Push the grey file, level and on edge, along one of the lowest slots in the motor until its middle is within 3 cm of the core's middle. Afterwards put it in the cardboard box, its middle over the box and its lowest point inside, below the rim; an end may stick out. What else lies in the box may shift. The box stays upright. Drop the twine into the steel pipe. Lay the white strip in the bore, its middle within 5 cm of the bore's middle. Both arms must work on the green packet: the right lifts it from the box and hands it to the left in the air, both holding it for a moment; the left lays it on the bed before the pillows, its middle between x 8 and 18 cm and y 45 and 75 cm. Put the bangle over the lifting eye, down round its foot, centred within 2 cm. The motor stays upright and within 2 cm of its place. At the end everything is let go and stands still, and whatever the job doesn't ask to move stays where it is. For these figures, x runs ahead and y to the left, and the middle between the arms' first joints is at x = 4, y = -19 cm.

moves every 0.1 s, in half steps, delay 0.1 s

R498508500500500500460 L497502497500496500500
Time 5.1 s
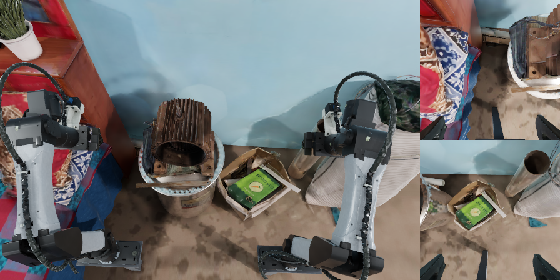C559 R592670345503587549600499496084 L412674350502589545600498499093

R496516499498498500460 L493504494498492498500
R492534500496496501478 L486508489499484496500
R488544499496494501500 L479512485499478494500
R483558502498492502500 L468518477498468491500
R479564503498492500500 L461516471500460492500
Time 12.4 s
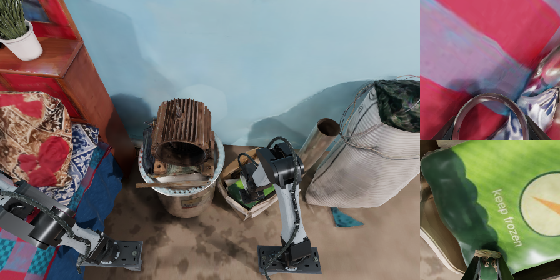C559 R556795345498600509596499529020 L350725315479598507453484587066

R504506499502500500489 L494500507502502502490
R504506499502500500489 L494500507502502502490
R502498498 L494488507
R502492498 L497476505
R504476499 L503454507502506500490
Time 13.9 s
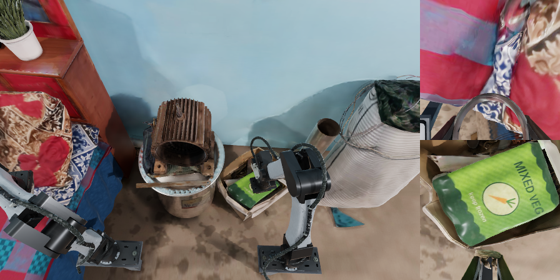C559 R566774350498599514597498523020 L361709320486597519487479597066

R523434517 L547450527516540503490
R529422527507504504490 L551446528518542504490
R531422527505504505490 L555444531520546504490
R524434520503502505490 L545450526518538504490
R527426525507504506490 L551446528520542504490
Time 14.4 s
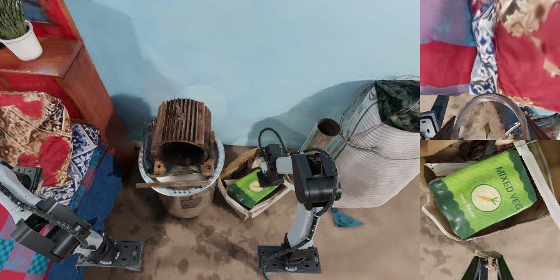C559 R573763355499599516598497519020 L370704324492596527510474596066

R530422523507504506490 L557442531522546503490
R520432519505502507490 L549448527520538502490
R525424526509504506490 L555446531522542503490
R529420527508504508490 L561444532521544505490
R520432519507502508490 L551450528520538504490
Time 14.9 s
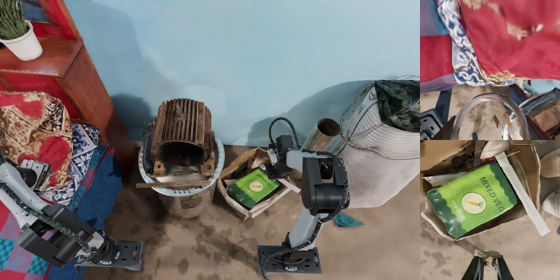C559 R580755358500598518599497515020 L378699329500594534531468590066

R525424526509504506490 L555446529521540505490
R525422524509504506490 L561444530524544503490
R531416527509504506490 L572440536528552504490
R534412530513506507490 L580436538530556505490
R533414528511506507490 L580434538532556505490
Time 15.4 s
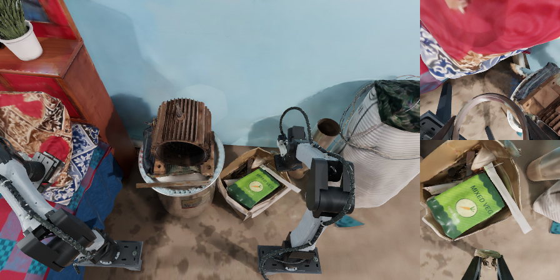C559 R588745364500598522599497510019 L388694334508591540553462576066

R527420525511504507490 L580436538532556503490
R525424524511504507490 L580436538532556503490
R526426522511504507490 L580438536532556503490
R528428523511504507490 L580438536534556503490
R527428525511504507490 L580438536536554502490
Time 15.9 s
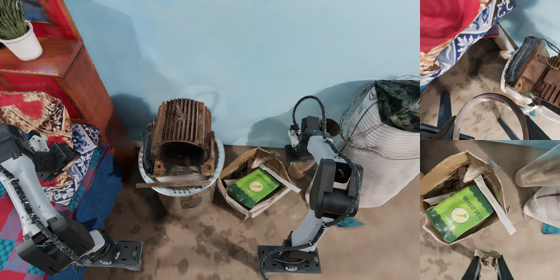C559 R597734370501596527600497504019 L402688342523586546576455547066

R527432525511504507490 L580438536536554502490
R527436525509506506490 L580436536538554502490
R528442523509506506490 L578434538541554501490
R528448523508506508490 L575434539541554501490
R530452521507506508490 L575436541541554499490
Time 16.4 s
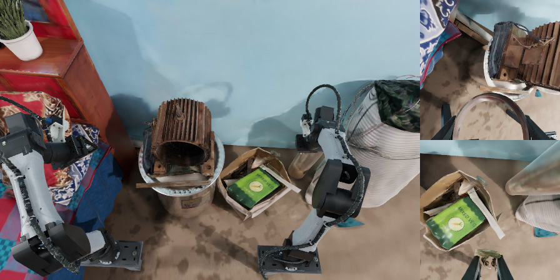C559 R604725375503595532600497499019 L415682347535581548586452518066

R530452523509506506490 L574438543543554499490
R531452525509508506490 L572442543544552497490
R531454525511508507490 L571442542544552497490
R534454530511510505490 L571438542546552498490
R534458530513510505490 L571438542546554496490
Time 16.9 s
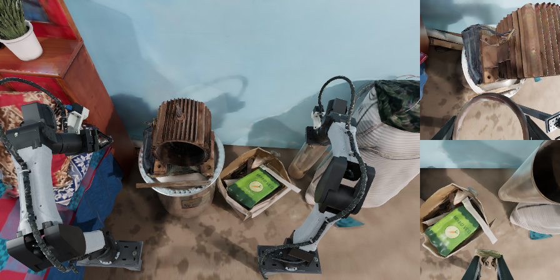C559 R614718381506593537600497492019 L428677354550572547586453481066

R536460531513512505490 L569438540548554496490
R538464531515514505490 L569438540548554494490
R540470533518518504490 L567438538548552494490
R537476537520518502490 L568436536549552492490
R538484543522520501490 L566438535551552491490
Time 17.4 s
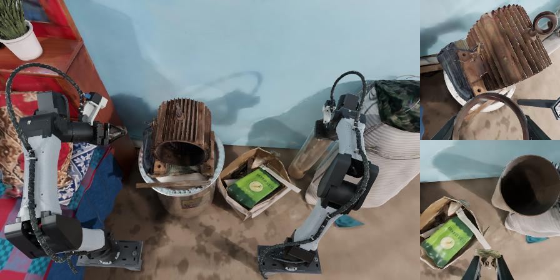C559 R621717385509591541599497484019 L438674360562565544577458452066

R543488548525520499490 L564438533552552489490
R546492551525520497490 L562438532552552489490
R548496552524520495490 L561436532552552487490
R546500551522518495490 L559436529554552487490
R544502553520516494490 L557440527554552485490
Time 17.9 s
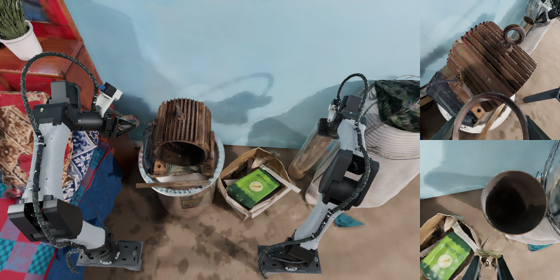C559 R628722392514587547597498474019 L448670368576554536557471423066

R544498553517512496490 L554442522552550485490
R544488551517510496490 L547442519549546484490
R541480546517508496490 L540444513545540483490
R530474533515508497490 L532448503534530485490
R522474529513506497490 L530452496528526486490
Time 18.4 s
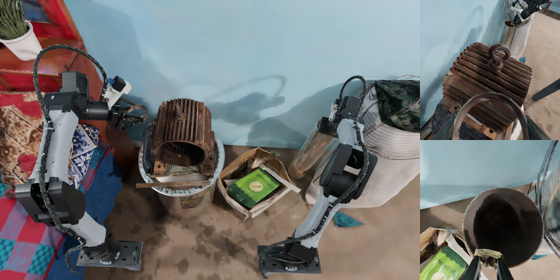C559 R634726397517586549595498470019 L454667373583546530541484410066

R520474529513504497490 L528454496526524485490
R520478529513504497490 L525456497524524485490
R521480527513504499490 L525460497522522484490
R523480526511504498490 L523460497522522484490
R523478528511506498490 L526458495522522484490
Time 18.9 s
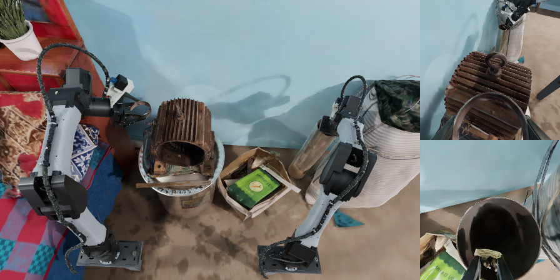C559 R636728400518585549595498469019 L456666375587543526532492406066

R519474525511504498490 L522458495520520486490
R512474519511504498490 L519460490515516487490
R509474514511504498490 L515462487511512486490
R510474512510504500490 L514462485509510486490
R508474512508504500490 L513462487509510486490
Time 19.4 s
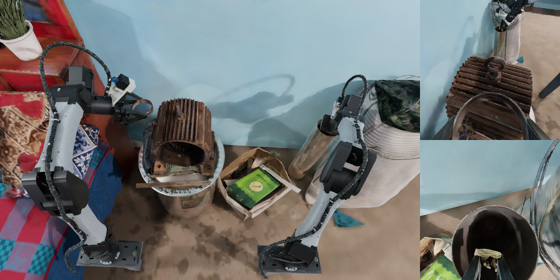C559 R637728402519584550595498469019 L457666376588541524528496404066

R508474512508504500490 L513464487509508486490
R508476512508502500490 L513466488507508487490
R505482507506502499490 L508474492506506491490
R503488505 L506478493505504495490
R502490502 L503490495
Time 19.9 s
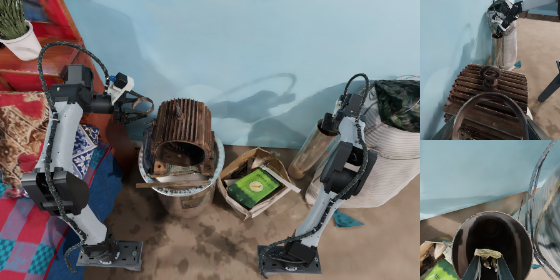C559 R639726403520583552594498467019 L459661375591535522524498403066

R500492502
R500492502
R500492502
R500492502
R500494502
R500494500
R498496500
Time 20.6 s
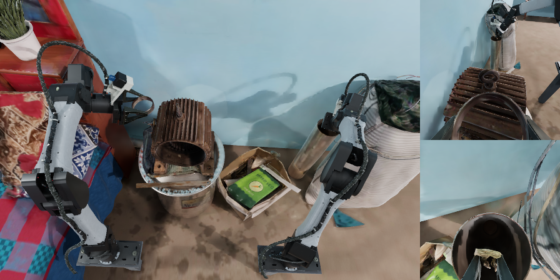C559 R639725403520583553594498467019 L459661374591535521524498403066

R498496500
R498496500
R498496500
hold
hold
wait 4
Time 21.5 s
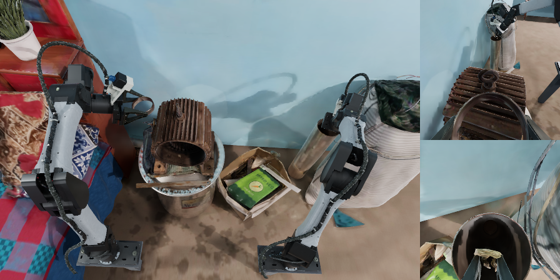C559 R639725403520583553594498467019 L459661374591535521524498403066

hold
hold
hold
hold
hold
R500504498
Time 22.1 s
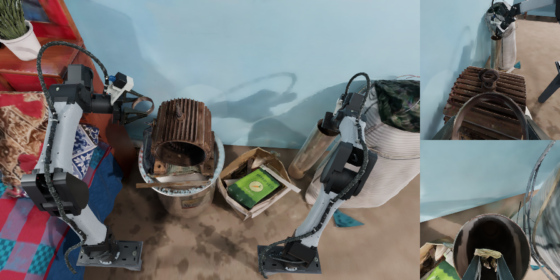C559 R639724403520582553594498467019 L459661374591535522524498403066

R500504498
R500504498500500500536 L505500503
R498504500500498500536 L513500505
R498504500500498500524 L529498508
L542496515
L555492520
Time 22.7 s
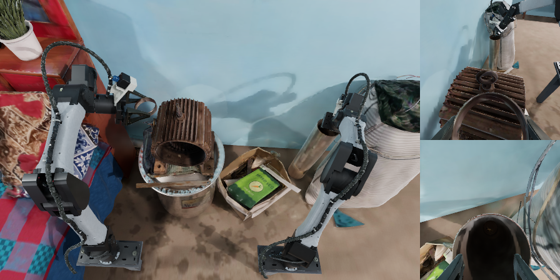C559 R639725403520582553594498466053 L463662374591536520523496403066

L561490528
R493498494 L562488532504496499490
R488496489 L562488536506494499490
R475488474 L559492538506492499490
R467478462 L557500539504492499490
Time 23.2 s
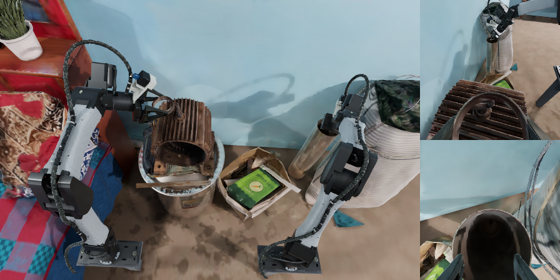C559 R638725401520583552594498467053 L477661376591536518521496402066

R457472452 L545514539504492499490
R449468452 L535526538504492499490
R444484455502502502500 L519544535504494499490
R444500457499504504500 L510552531506494499490
R447528462496508509530 L505548526509496498490
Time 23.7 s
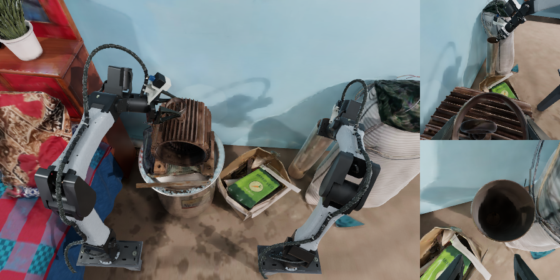C559 R627720389519582554595499468053 L484668378591536519522494403066

R447546464493510511530 L502546521508496500490
R448556466493512513516 L501536513507498497490
R448558468493514513500 L502528511509498498490
R449554470495516513500 L502512509511500496490
R449552472495516511500 L502500511513500497490
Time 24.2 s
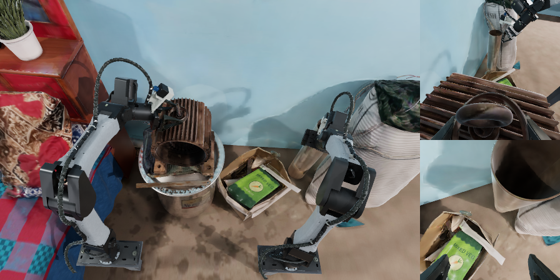C559 R614732379513587547593506464083 L484679379591537520524494403066

R449552470495516511500 L502494511511500498490
R451552471495518511500 L502496511509500498490
R451554471495518513500 L502496509509500498490
R451554473493518513500 L502496509509500498490
R451556473493518513500 L500496508506500499528
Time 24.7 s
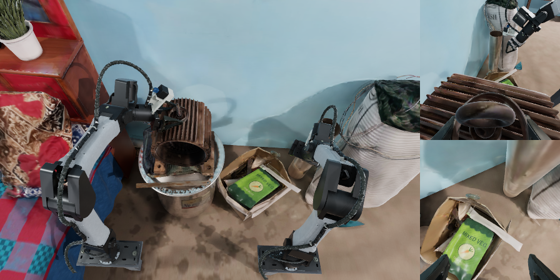C559 R603742372508590542589512457083 L484679380591536521524496403070

R449556472492518510500 L501494506506500499528
R449560470490520510500 L501494506504500499519
R451562471489520512500 L501494506
R452568469487522512500 L501494506
R452576465483524511500 L499494504
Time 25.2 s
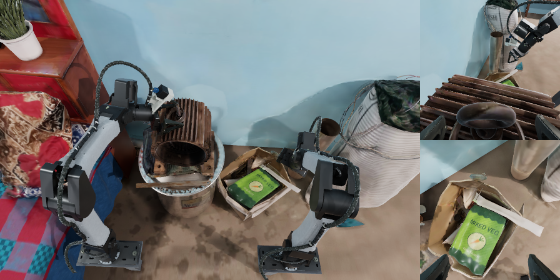C559 R593750367504592539585517450083 L484679380591536521524497403092

R451584462481524512500 L491484502
R449588460479524512500 L486472499
R453588461477526511500 L470454495
R453588461475526509500 L457440490
R455588461474528508500 L444440484
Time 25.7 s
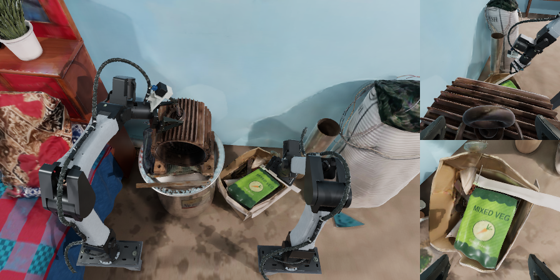C559 R581764361499596529577519439083 L480673381591535523525499403092

R458590460474528508500 L442446475
R475570466479524503500 L461466471496504499500
R480566471477524503500 L466470468496506499500
R480560477477524501500 L468472468496506499500
R480564477475522501500 L465468474497504497500
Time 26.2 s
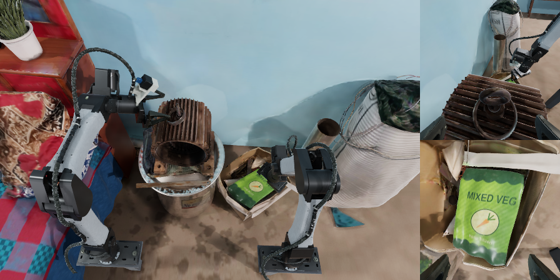C559 R574775357497598519568516429083 L472666379590536524526500403092

R486552479480518500500 L472476479497504497500
R492546480480518500500 L478484479495504497500
R496544481480516498500 L482484480495506497500
R494546482478514497500 L481482484497504497500
R493546474476512497500 L483484486497504495500
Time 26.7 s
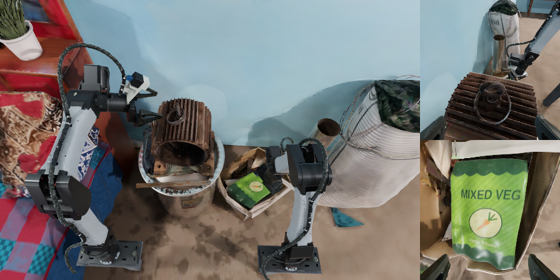C559 R572779358497599515562514423083 L468662377590536524525501403092

R496544470476512497500 L484492488495504497500
R499542469476512497500 L486494489493504496500
R499542469476512497500 L486492491495504497500
R499540469478510497500 L487498493493504496500
R499534469480508498500 L491506496491504496500
